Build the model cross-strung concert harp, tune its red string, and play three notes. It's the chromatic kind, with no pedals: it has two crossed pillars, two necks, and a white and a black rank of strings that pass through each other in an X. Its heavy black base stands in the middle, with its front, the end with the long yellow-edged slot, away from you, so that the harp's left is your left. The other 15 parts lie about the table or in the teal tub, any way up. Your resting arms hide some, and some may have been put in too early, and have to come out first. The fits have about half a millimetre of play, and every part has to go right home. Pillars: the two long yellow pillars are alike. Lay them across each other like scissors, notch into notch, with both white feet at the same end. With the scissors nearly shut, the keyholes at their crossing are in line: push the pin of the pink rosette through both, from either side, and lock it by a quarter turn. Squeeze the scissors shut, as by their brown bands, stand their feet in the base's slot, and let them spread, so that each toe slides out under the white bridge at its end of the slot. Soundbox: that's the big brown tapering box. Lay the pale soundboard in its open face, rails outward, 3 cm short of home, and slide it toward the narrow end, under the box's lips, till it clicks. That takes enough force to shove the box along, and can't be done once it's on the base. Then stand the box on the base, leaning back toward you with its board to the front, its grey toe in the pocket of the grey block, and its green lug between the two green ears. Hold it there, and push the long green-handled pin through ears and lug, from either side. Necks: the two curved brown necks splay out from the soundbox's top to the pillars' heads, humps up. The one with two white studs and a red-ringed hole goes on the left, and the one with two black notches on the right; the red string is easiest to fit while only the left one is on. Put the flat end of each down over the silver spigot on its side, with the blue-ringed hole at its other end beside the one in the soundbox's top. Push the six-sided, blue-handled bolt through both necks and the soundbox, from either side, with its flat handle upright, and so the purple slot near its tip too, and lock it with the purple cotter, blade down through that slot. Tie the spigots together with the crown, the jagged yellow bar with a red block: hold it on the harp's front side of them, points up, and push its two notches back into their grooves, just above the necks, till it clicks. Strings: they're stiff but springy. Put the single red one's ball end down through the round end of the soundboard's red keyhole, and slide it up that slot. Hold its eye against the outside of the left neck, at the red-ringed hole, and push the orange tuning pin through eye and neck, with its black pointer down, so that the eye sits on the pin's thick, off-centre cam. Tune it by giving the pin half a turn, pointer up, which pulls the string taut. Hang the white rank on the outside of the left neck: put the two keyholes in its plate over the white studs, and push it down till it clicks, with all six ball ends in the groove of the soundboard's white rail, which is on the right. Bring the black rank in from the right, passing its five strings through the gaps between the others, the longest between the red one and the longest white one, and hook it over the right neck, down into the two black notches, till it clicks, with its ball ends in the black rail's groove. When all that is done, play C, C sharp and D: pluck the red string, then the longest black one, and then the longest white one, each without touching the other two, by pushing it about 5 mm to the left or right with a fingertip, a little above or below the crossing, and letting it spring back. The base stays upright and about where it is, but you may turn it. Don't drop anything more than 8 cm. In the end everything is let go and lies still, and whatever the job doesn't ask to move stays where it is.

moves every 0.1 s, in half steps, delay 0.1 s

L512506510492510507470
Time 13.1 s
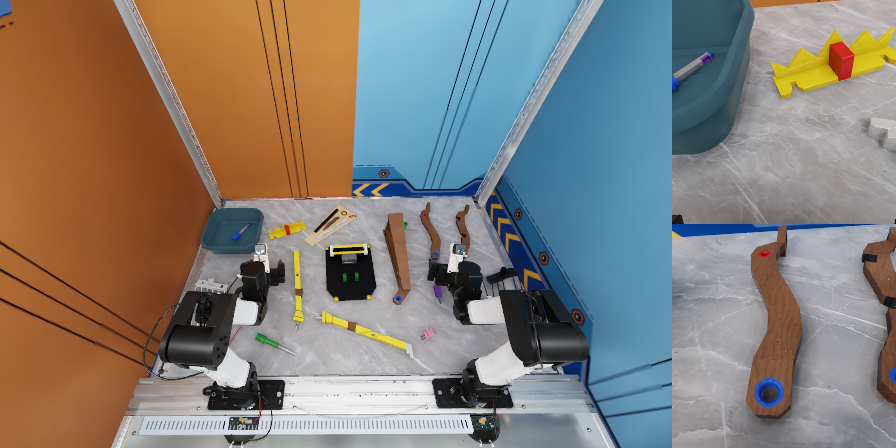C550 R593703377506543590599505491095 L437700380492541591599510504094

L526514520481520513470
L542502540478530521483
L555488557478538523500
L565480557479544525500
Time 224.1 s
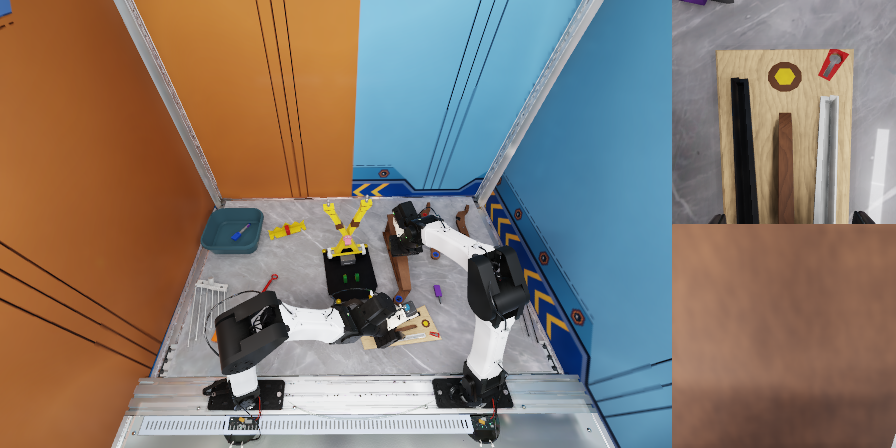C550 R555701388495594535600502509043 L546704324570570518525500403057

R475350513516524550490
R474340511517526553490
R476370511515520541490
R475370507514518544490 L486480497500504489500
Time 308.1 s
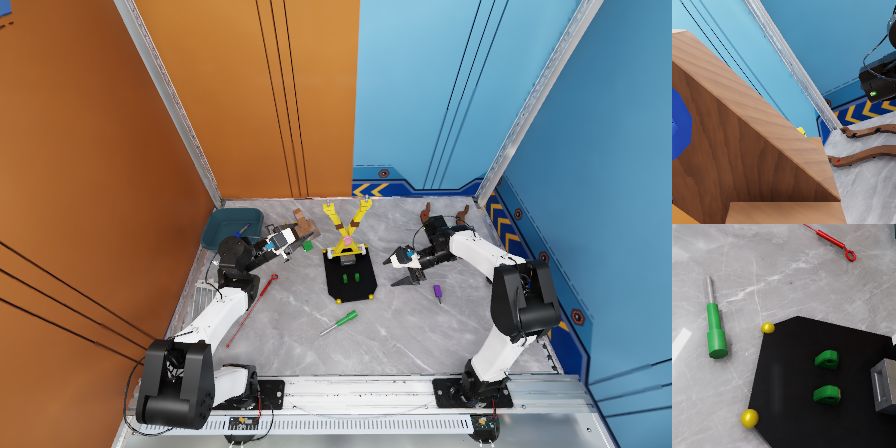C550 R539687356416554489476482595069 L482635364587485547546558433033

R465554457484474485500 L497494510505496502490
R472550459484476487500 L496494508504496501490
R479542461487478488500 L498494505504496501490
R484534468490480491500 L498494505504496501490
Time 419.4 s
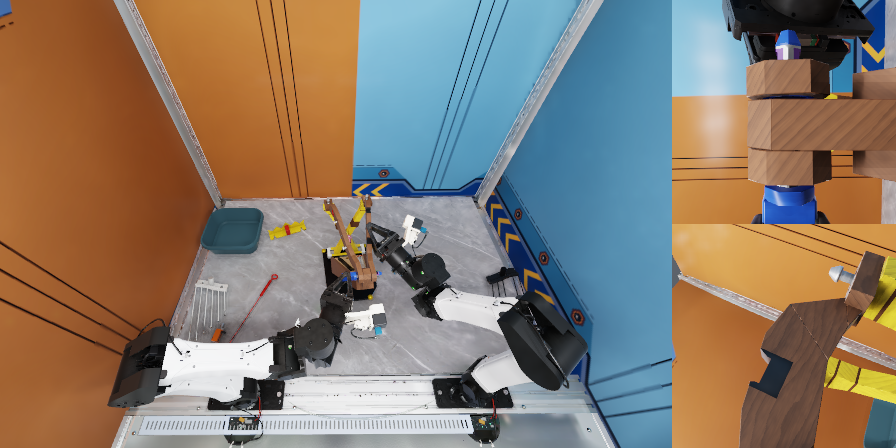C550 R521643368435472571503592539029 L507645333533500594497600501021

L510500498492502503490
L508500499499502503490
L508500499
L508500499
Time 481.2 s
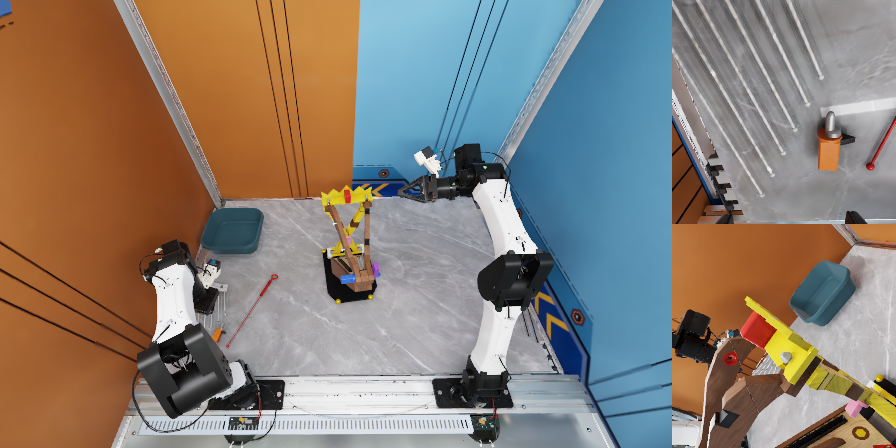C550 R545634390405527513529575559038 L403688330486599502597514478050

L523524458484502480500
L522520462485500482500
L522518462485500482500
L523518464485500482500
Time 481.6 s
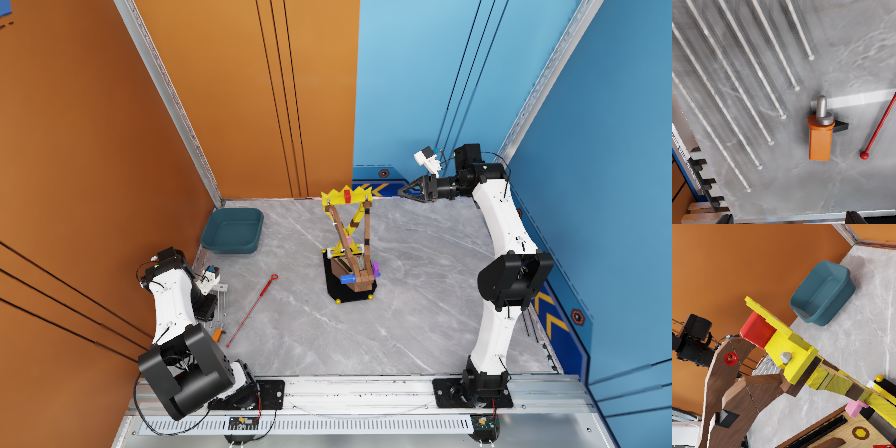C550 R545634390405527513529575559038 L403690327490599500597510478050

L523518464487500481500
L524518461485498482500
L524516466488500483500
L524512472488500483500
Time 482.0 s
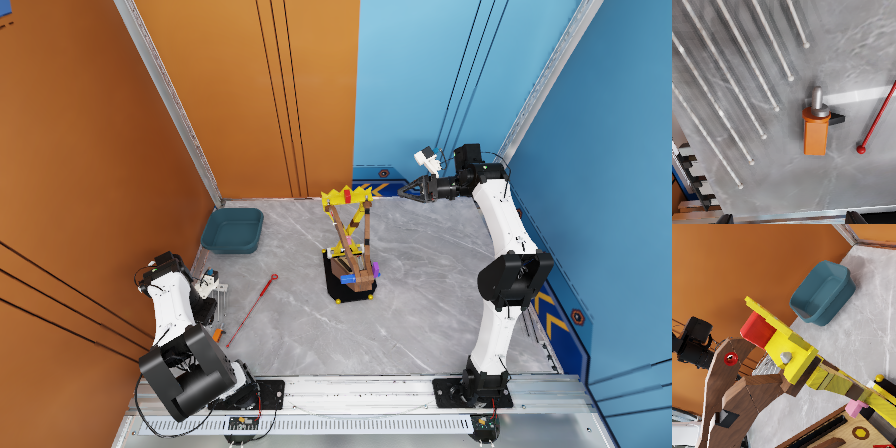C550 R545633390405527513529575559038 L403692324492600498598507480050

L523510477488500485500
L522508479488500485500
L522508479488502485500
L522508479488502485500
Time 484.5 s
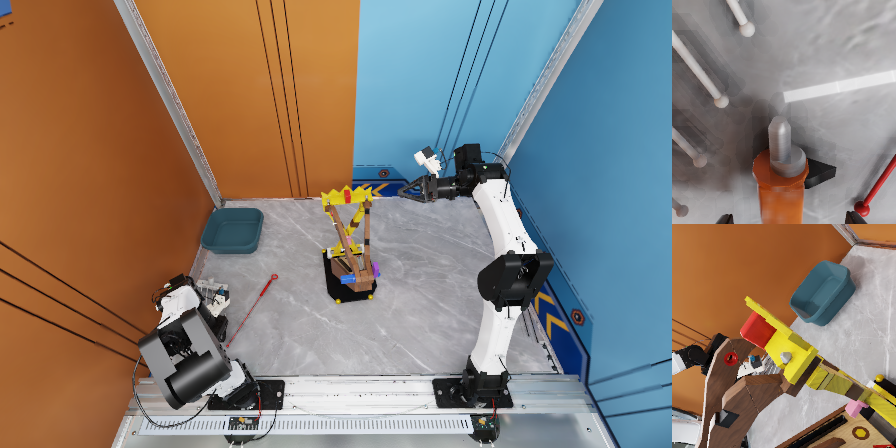C550 R545633390405527513529575559038 L407712319500600492598498479050

L489516506
L492516503501500504500
L493512505
L491506505
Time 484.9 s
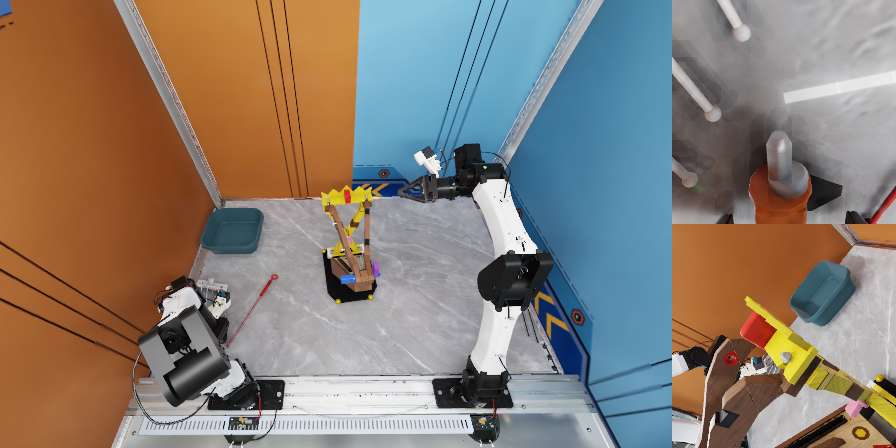C550 R545633390405527513529575559038 L407715318501600492598498479050

L490502508
L490500508
L491500505
L491500505
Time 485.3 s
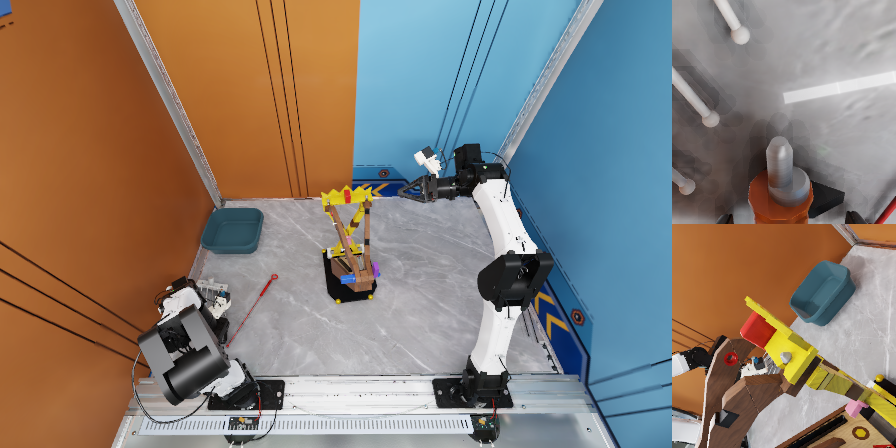C550 R545633390405527513529575559038 L407716319500600492598498479050

L491500505
L492500503
L496500501
hold
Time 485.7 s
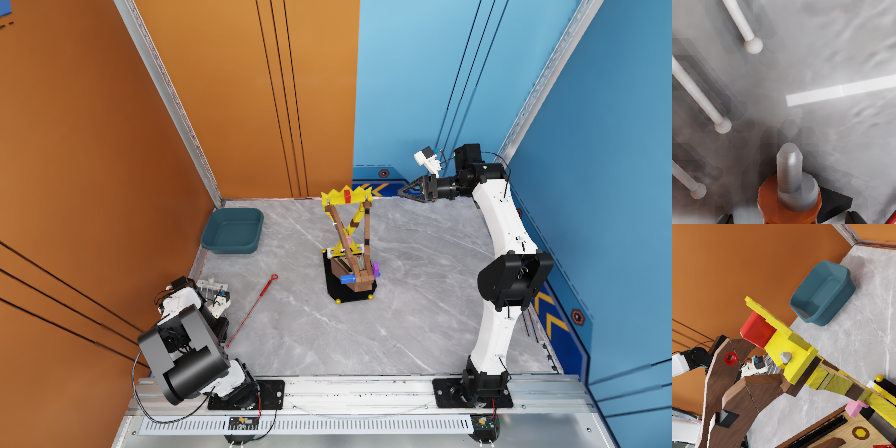C550 R545633390405527513529575559038 L406716319499600493598499479050

hold
hold
hold
hold
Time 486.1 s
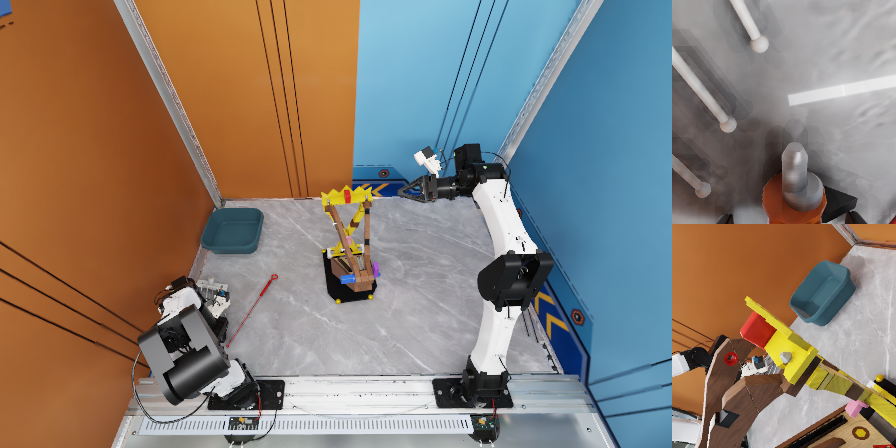C550 R545633390405527513529575559038 L406716319499600493598500479050

L500500500500500500460
L500500500500500500460
L500500500500500500467
L500500500500500500483
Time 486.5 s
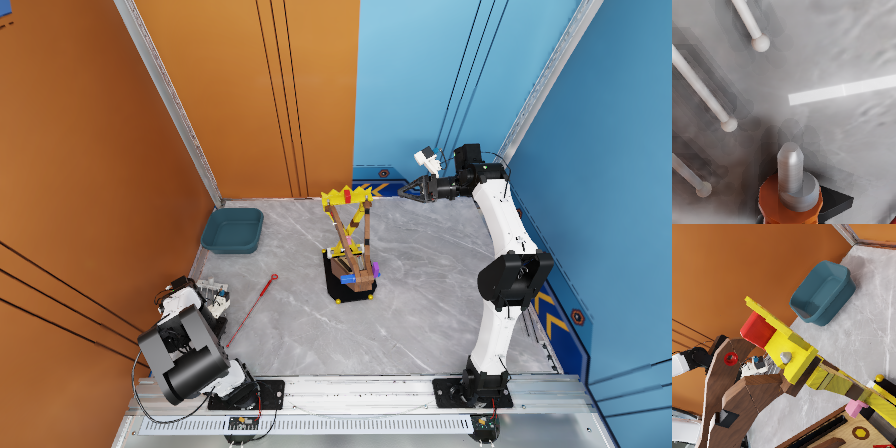C550 R545633390405527513529575559038 L405716319498600493598500479018

L500500500500500500483
L500500500499500498483
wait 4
L506478494497500497490
L510456488494500496490
L506436504497504497490
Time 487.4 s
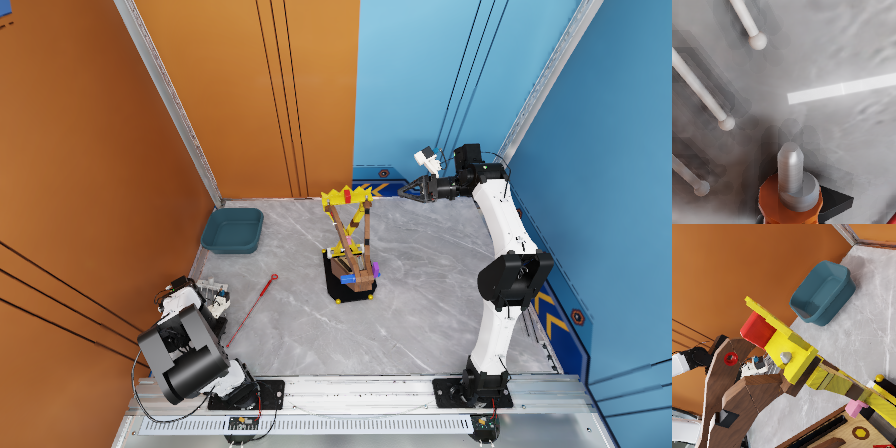C550 R545633390405527513529575559038 L406715319499600491598499479018

L498424524502508499490
L497432550504516501490
L503446567503522501490
L508462569499526498490
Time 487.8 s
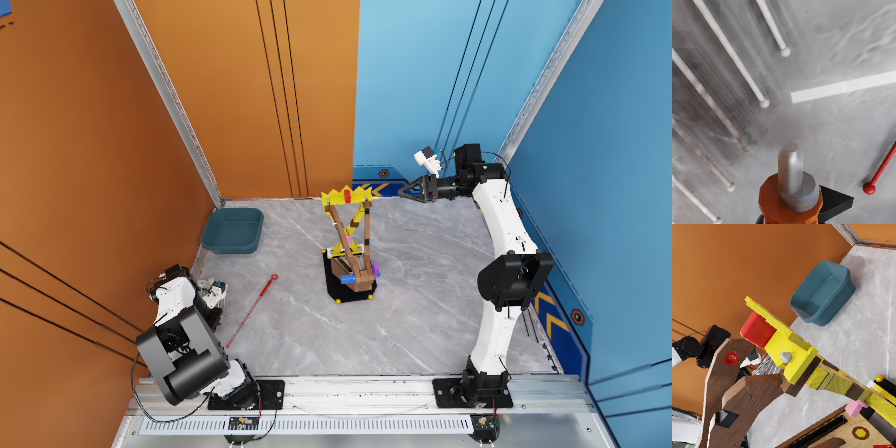C550 R545633390405527513529575559038 L404705324498600493597500475018

L512472574499526498490
L515474577499524498490
L519474582500526500490
L524476585502526499490
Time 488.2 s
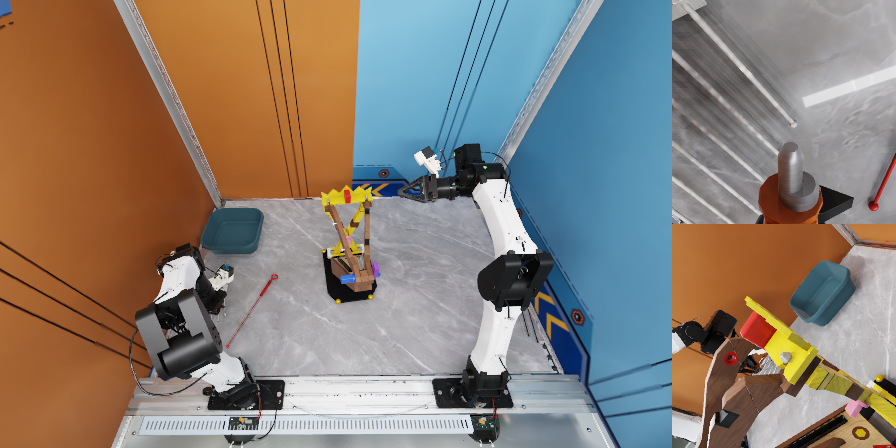C550 R545633390405527513529575559038 L405702337498600492592499462018

L528480581502526499490
L531480580500526500490
L538484580499526498490
L541486579499526498490
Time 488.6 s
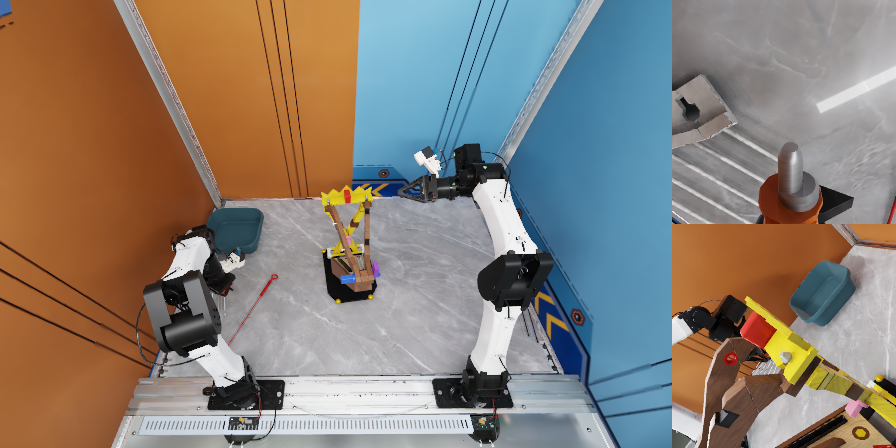C550 R545633390405527513529575559038 L409700352497600493586499449018

L544488575500526500490
L551490571500526500490
L555492569502524499490
L556494567500524500490
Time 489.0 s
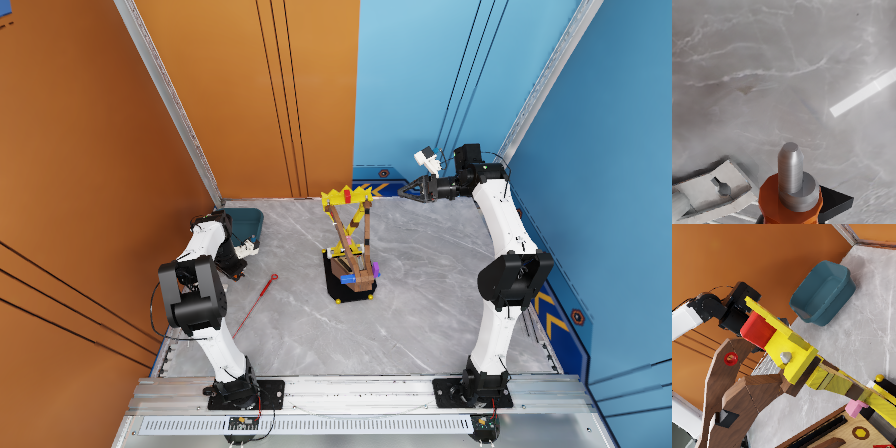C550 R545633390405527513529575559038 L416700365496600493578499437018

L559496564499524498490
L563498562499524498490
L568500558499524498490
L572502552499524498490
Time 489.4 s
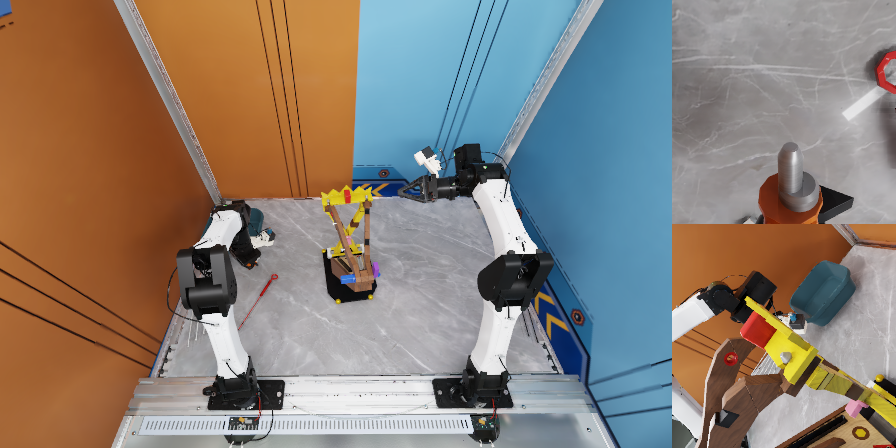C550 R545633390405527513529575559038 L426702376495600494569499428018

L575504549499524498490
L577504547499524498490
L577506547502522499490
L575508543504522499490
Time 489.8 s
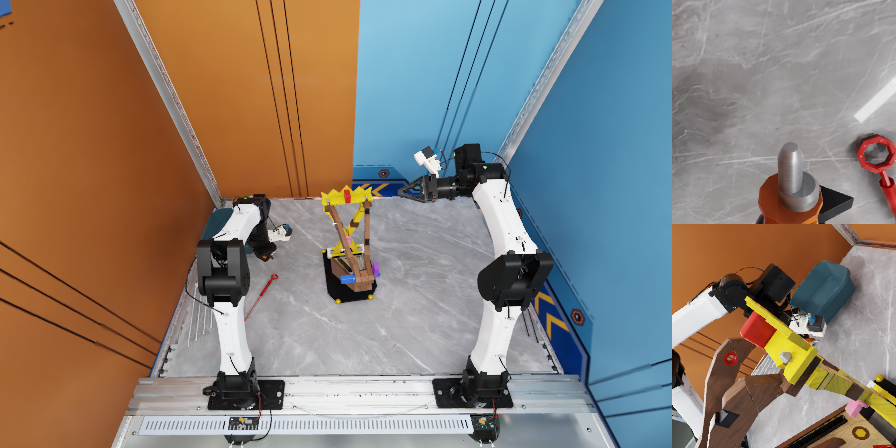C550 R545633390405527513529575559038 L437704386494600495559499419018

L563506532504518499490
L548514527504512499490
L534520524506508498490
L525520521506506498490
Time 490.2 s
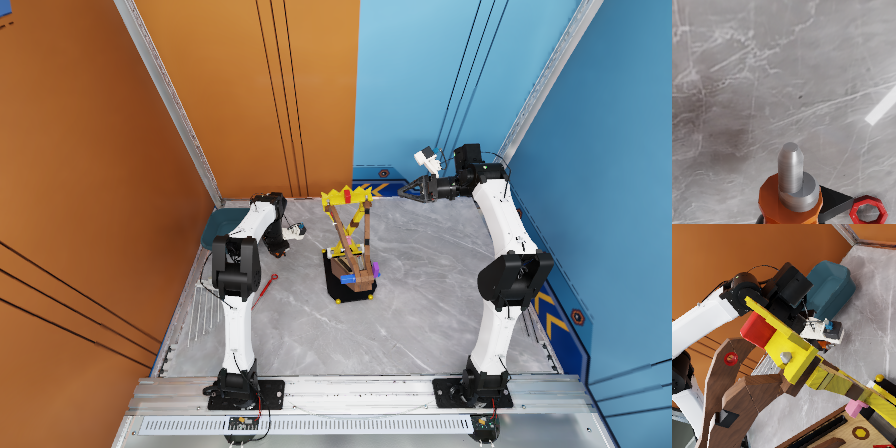C550 R545633390405527513529575559038 L446707390494600496552499414018

L519522517506504498490
L516522509
L511522502502502499490
L510520498
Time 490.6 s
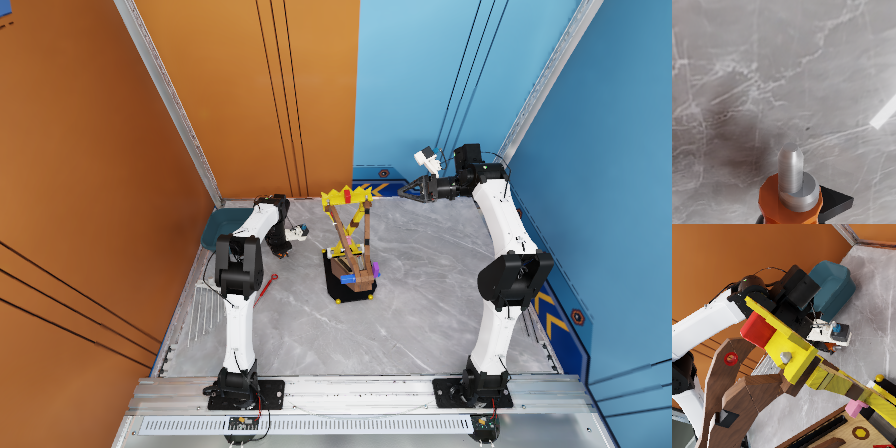C550 R545633390405527513529575559038 L448711392494600497551500414018

L511518500
L511518502
L511520500499502498490
L511520500
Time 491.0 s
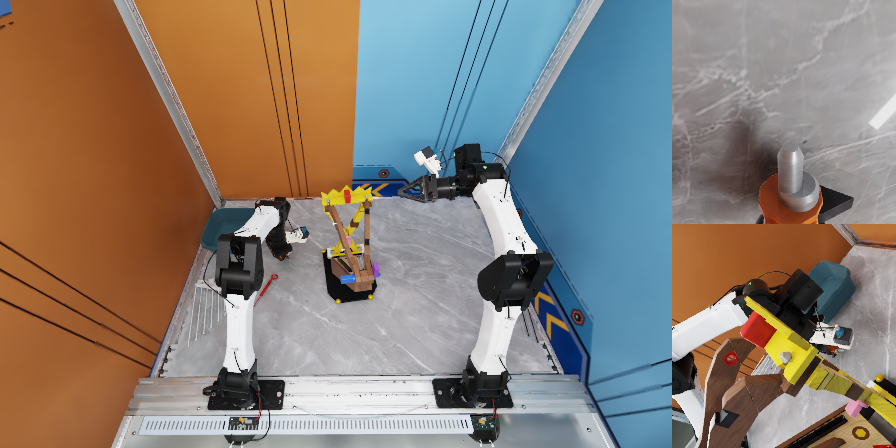C550 R545633390405527513529575559038 L448713391494600496550500414018

L510516498
L510510498
L511504500
L511504500
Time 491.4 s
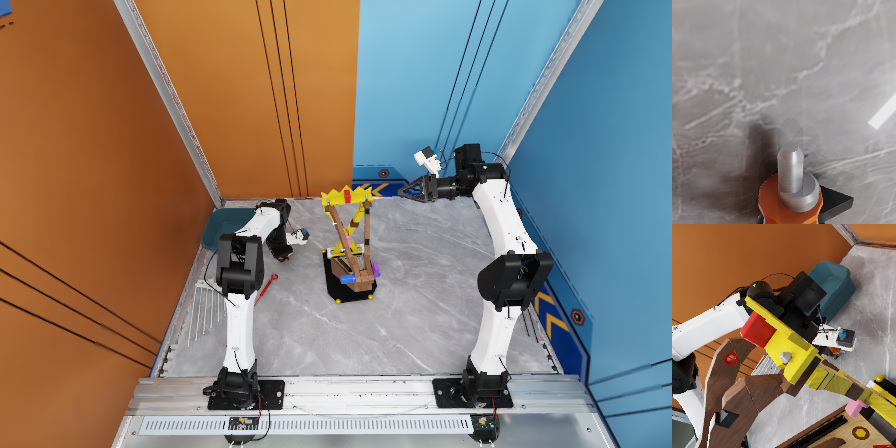C550 R545633390405527513529575559038 L448715391494600496550499414018

L511504500
L508504499
L508502499
L506502500
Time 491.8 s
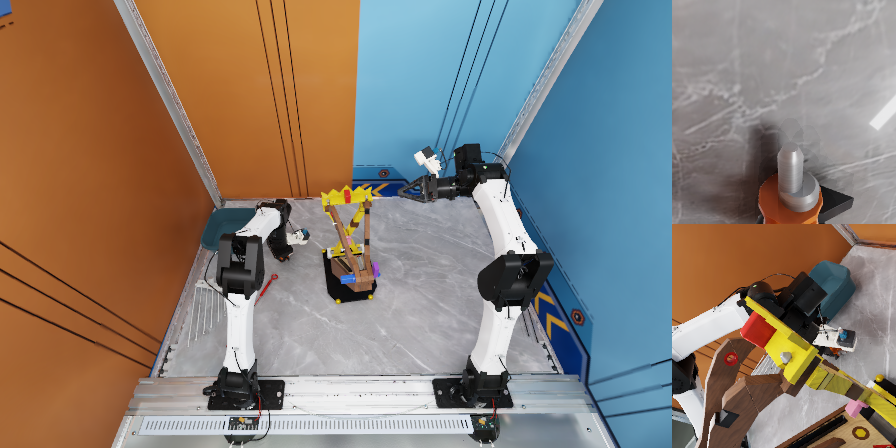C550 R545633390405527513529575559038 L448716391494600496550500414018

L506502500
L506502498
L506502498
L506502498
L505502496
L505502496
L505502496
L505502496
L505502496
L505502496497500499516
L505502496497500499516
L503500497499500498514
L494498502
L488498502
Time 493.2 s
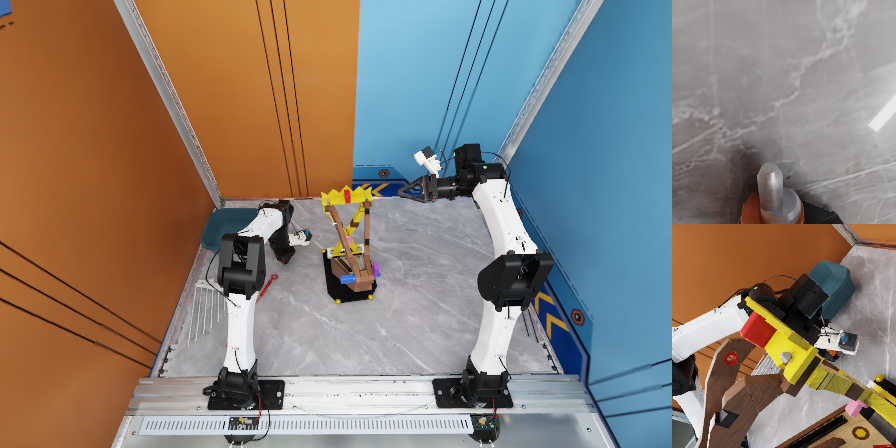C550 R545633390405527513529575559038 L450716391495600496549499413032

L490498502
L492498503
L494498502
L494498502
L494498502
L494498502
L494498502
L496498501
L494498502
L494498502
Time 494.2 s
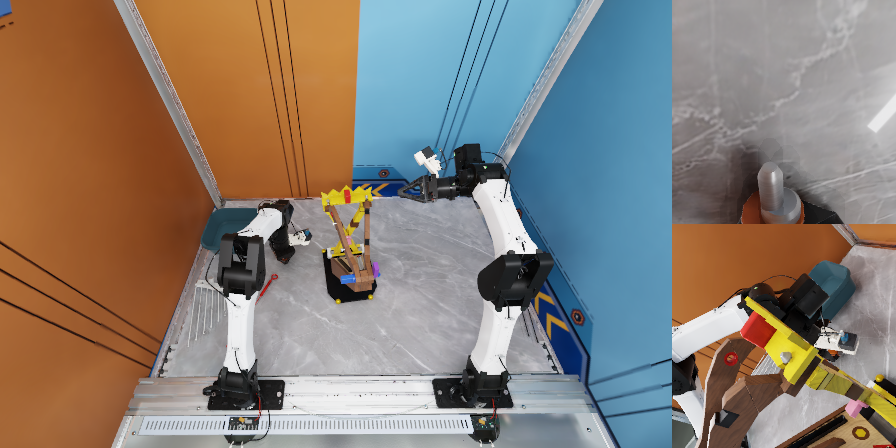C550 R545633390405527513529575559038 L450716391495600496549499413032

L496498501
L496498501
L496498501
L496498501
L496474495497500503500
L496452489493500505500
L498432490496492508500
L503420490502486510500
L509434471501474519500
L513444455503464525500
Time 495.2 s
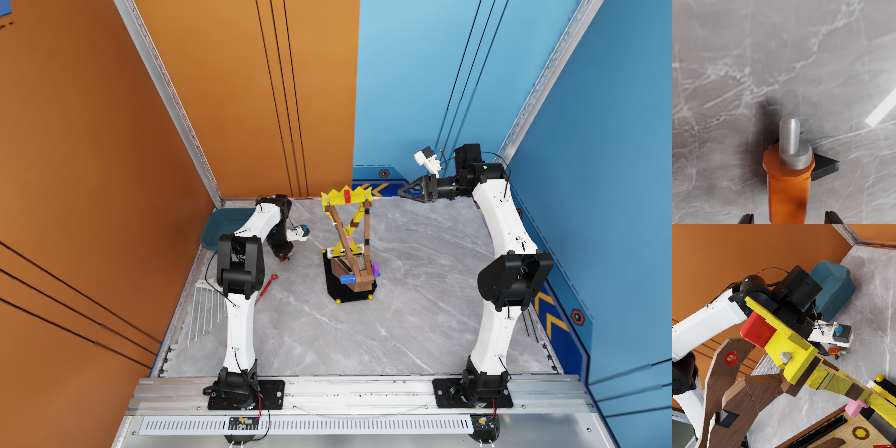C550 R545633390405527513529575559038 L448710391492600495553500416032

L517444443507460530500
L520446433507458531500
L511450432510456533500
L504454435515454535500
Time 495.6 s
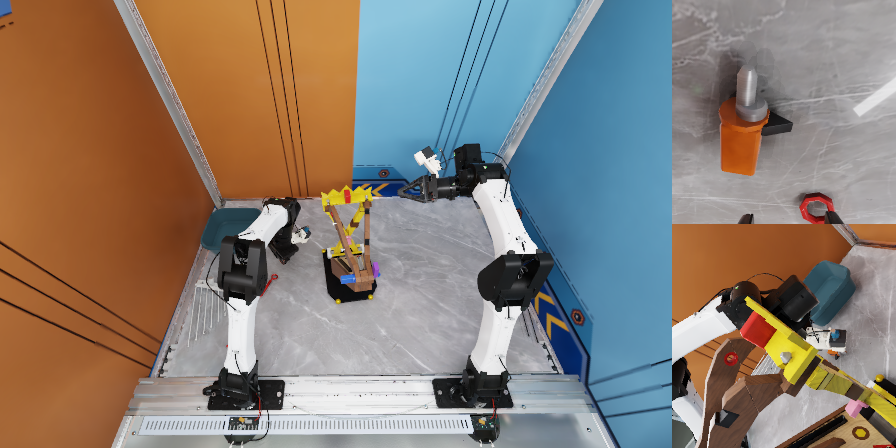C550 R545633390405527513529575559038 L450706383480598492567508426032

L499456434517456536500
L498454437522456537500
L497452444526460535500
L494452449525464533500
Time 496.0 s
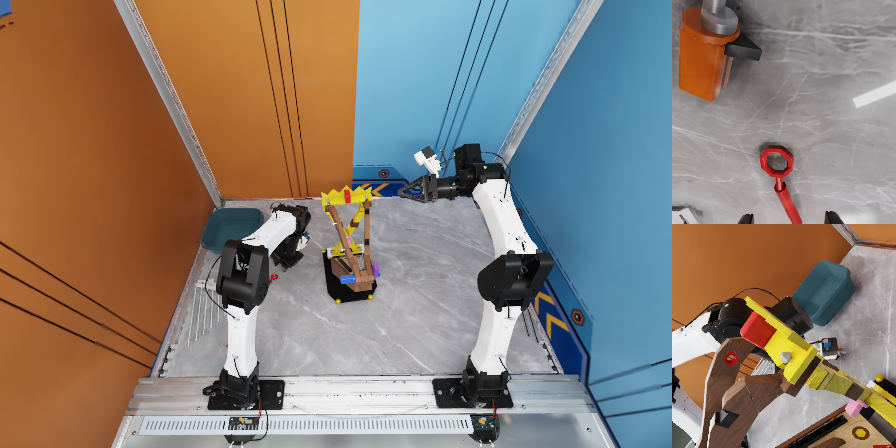C550 R545633390405527513529575559038 L451703374466594492577523441032

L493456458523472528500
L491462465519476523500
L492466467518482519500
L493466470515486518500
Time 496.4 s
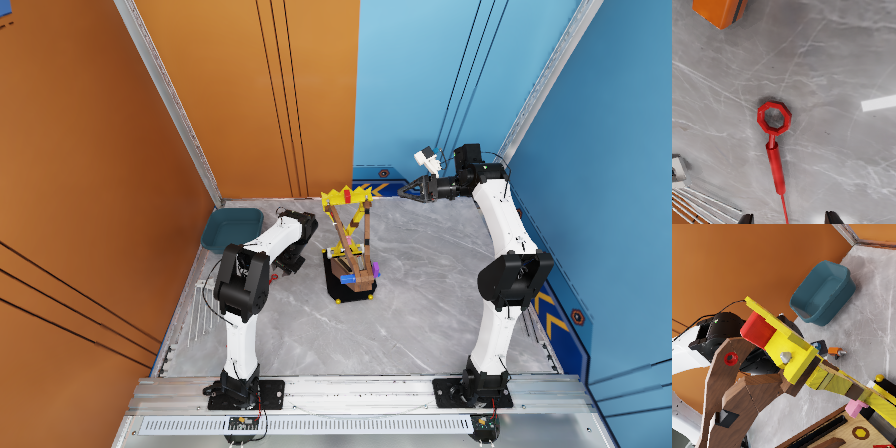C550 R545633390405527513529575559038 L450700368456590495581537455032

L496466472514490516500
L499468481511494513500
L499470479509494514500
L498472477509496512500
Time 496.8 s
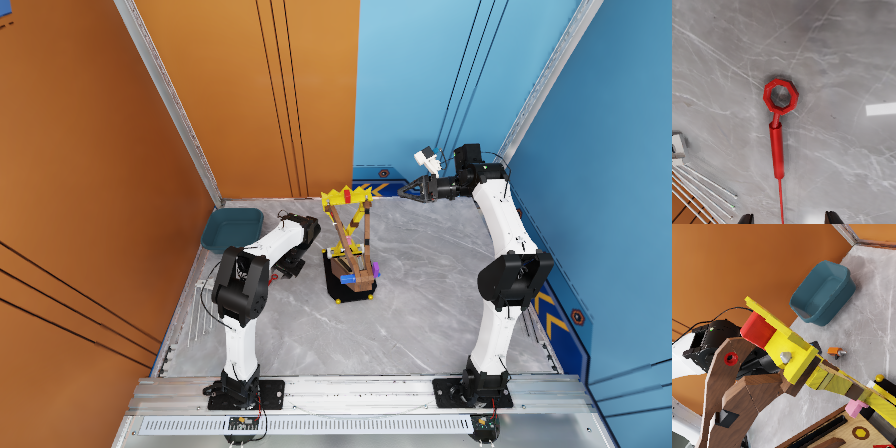C550 R545633390405527513529575559038 L450699365452588497582543461032

L497472475507498512500
L498472477506500511500
L499472485505500509500
L498474488505500507500
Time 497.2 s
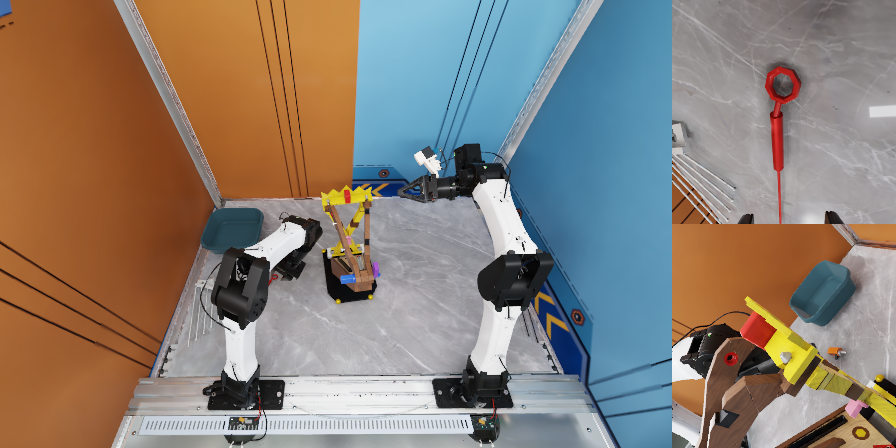C550 R545633390405527513529575559038 L450698364450586498581546464032

L498476488503502508500
L498476490502502506500
L498476488502502506500
L498480490
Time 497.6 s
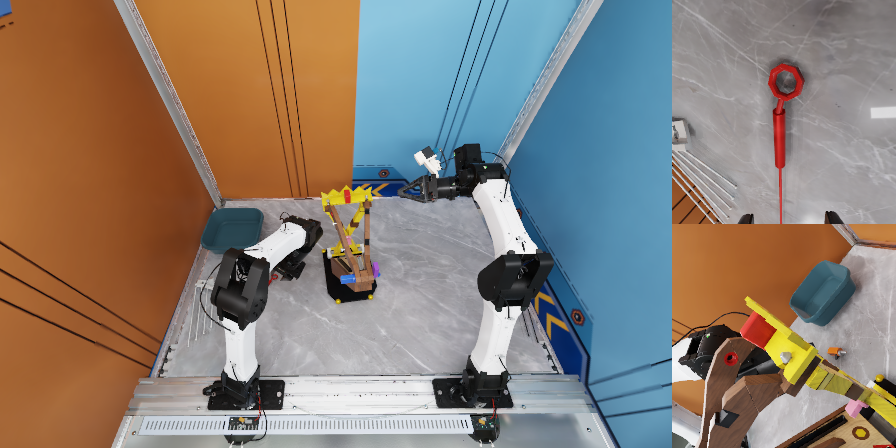C550 R545633390405527513529575559038 L450697363449586498581547465032

L498486494
L499494496
hold
hold
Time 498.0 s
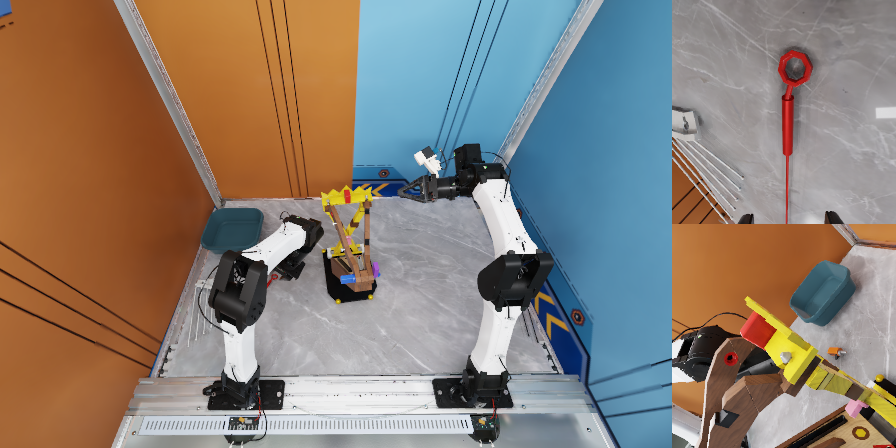C550 R545633390405527513529575559038 L449695362447585499580549465032

hold
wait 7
L495518508504502499500
L488534515506502498500
L478550515
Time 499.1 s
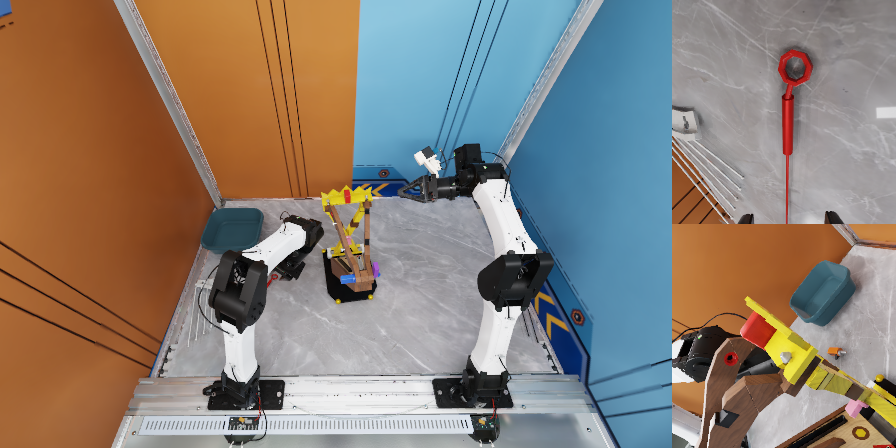C550 R545633390405527513529575559038 L449695362447585500579549464032

L474550516
L476536517
L479532518
L482530515
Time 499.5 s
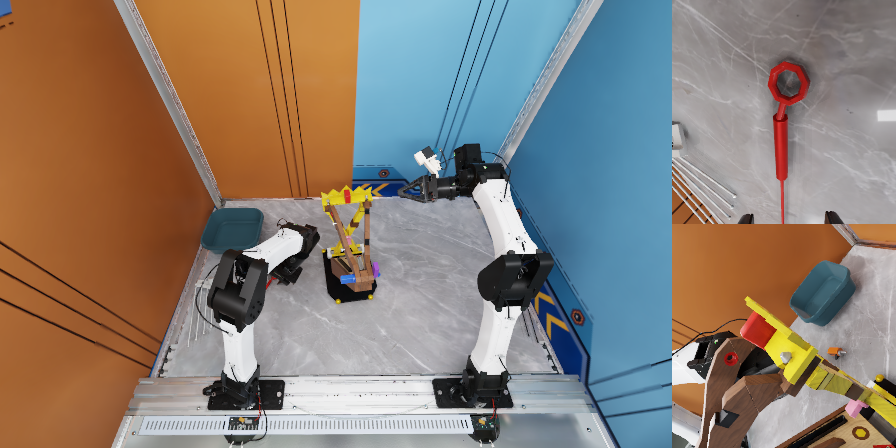C550 R545633390405527513529575559038 L447702362447585500580549464032

L478532510
L480526509
L482520509500502500500
L486518507
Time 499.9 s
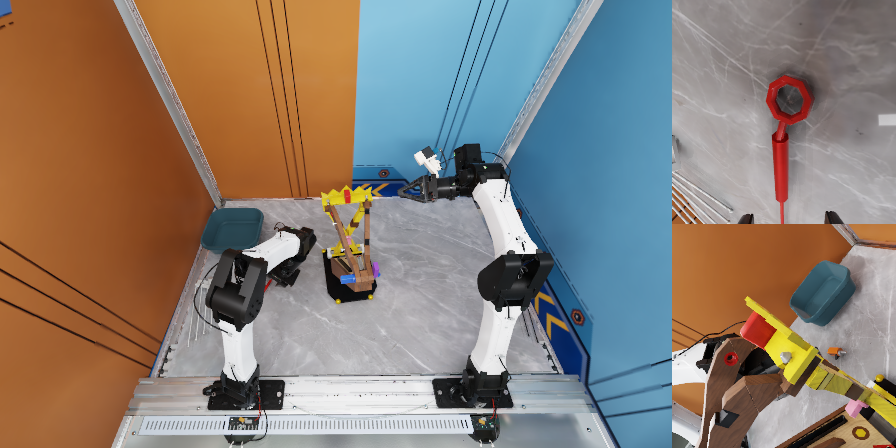C550 R545633390405527513529575559038 L444706363448585501580549465032

L484520502498500501500
L482522498
L480522497497500503500
L483520500
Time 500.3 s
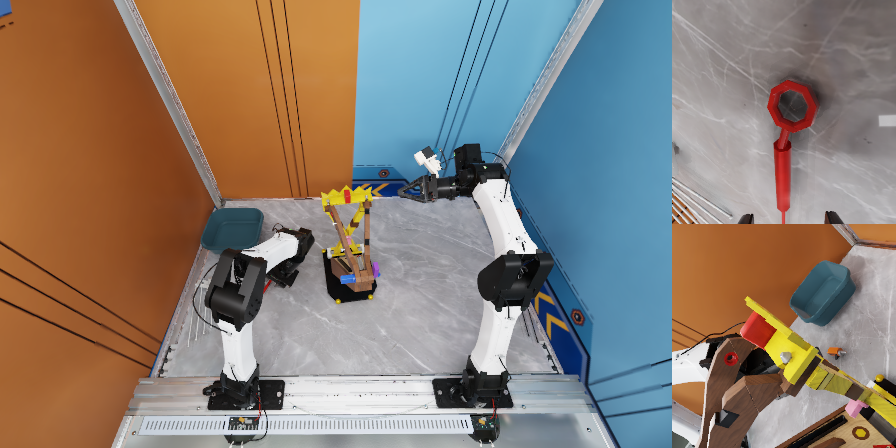C550 R545633390405527513529575559038 L443707362448585500580549465032

L488516502
L491512503
L490512502
L490512502
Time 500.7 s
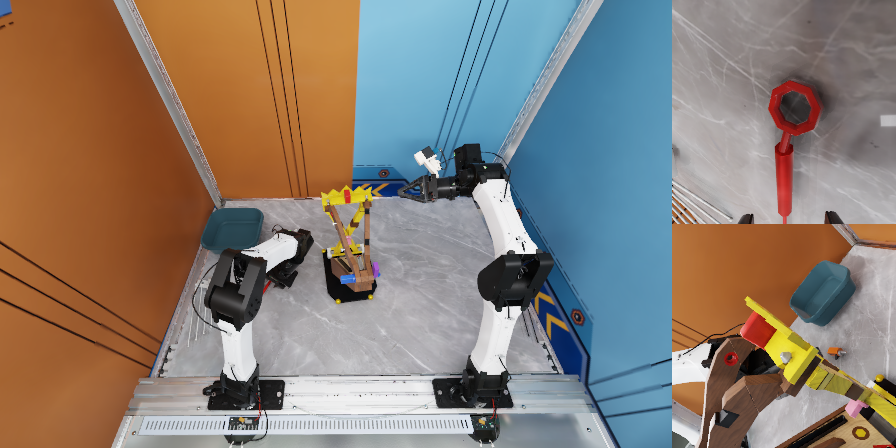C550 R545633390405527513529575559038 L442708362448585500580549465032

L492512501
L492510501
L496508499
L498506501
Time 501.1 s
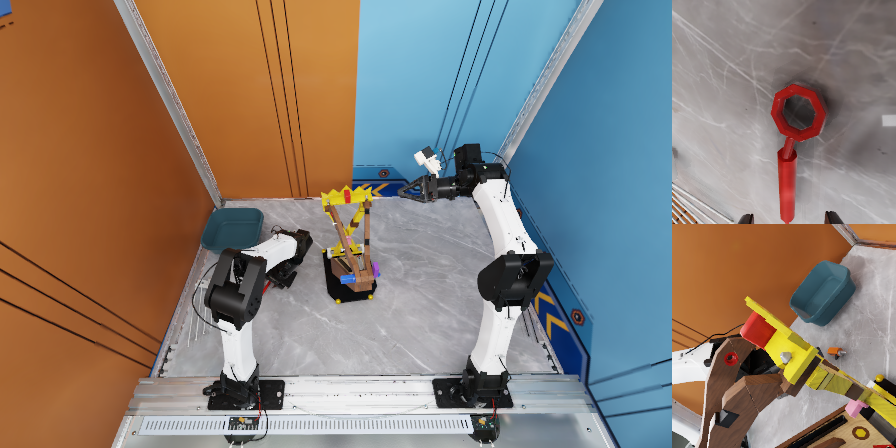C550 R545633390405527513529575559038 L441709362447585500579549464032

hold
hold
hold
hold
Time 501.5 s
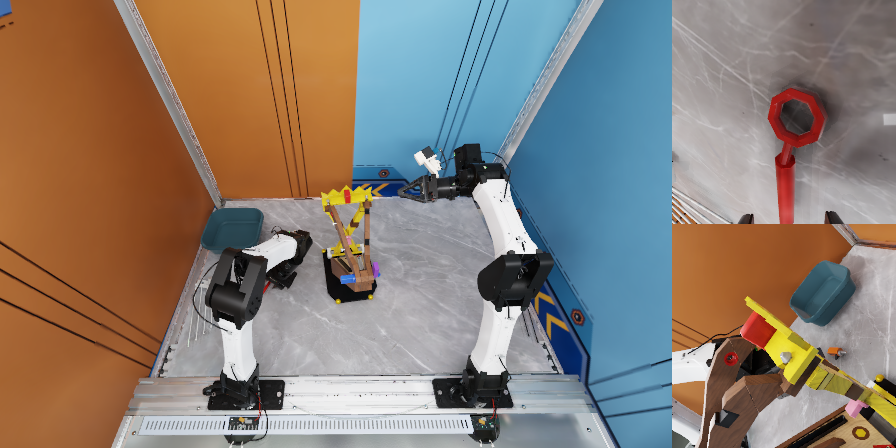C550 R545633390405527513529575559038 L441709362447585500579549464032

hold
L496504501
L494510502
L494510502
L494512502
L494514502
L491514499
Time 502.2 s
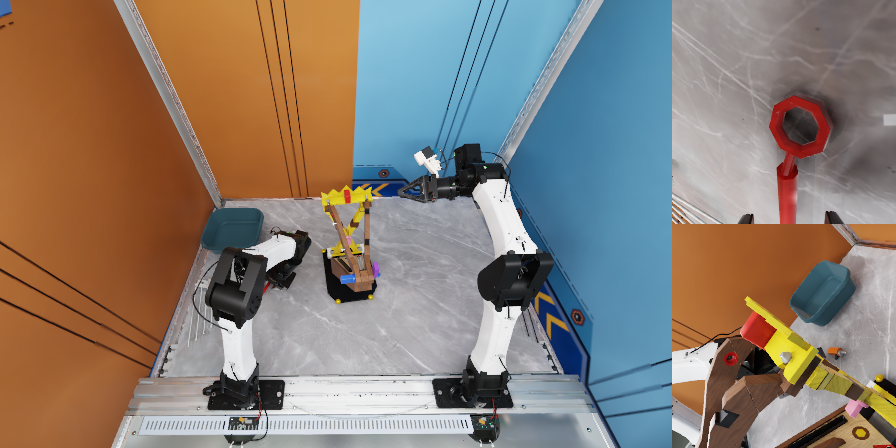C550 R545633390405527513529575559038 L440711363447585500579549464032

L490516497
L493512498
L498506501
hold
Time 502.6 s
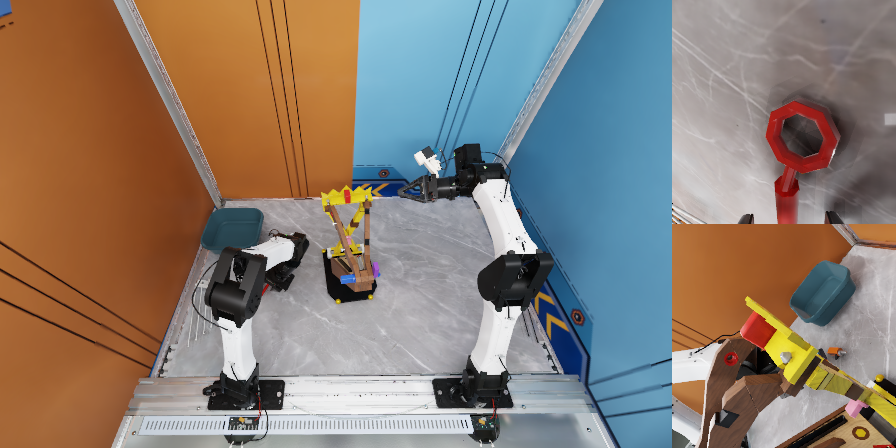C550 R545633390405527513529575559038 L439713362447585499579549464032

hold
hold
hold
hold
L500500500499500498468
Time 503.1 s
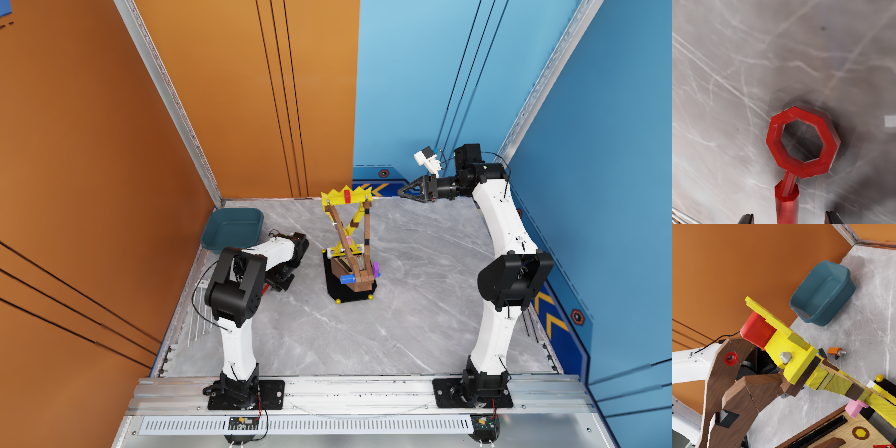C550 R545633390405527513529575559038 L439713362447585500579549464032

L500500500499500498468
L500500500499500498486
L500500500499500498493
L502500499499500498493
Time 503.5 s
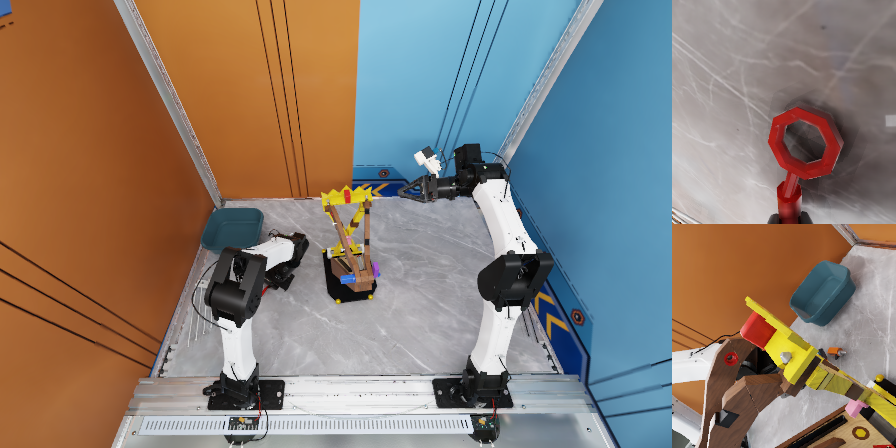C550 R545633390405527513529575559038 L438713362447585500579549464008

L502500499499500498493
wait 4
L502500499500498500514
L502500499500498500507
L502500499500500500505
hold
hold
